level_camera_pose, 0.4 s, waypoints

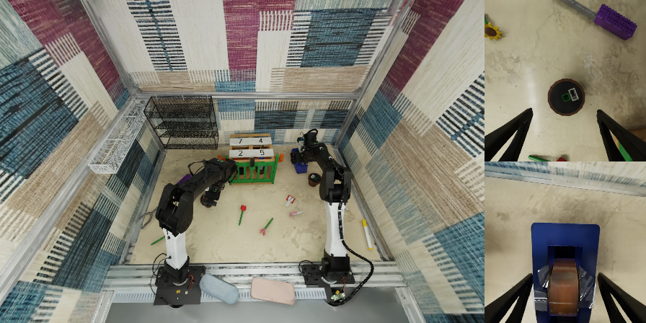R 327 863 718, -6 89 46, 99 0 13, 92. L -180 799 446, -43 90 5, 12 0 99, 92. Camera 897, -2 77 64, 100 2 0
R582716430494589546599500513092 L455700361457590505512500599092

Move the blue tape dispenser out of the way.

R581716430495588547599500512093 L455700361457590505512500599093
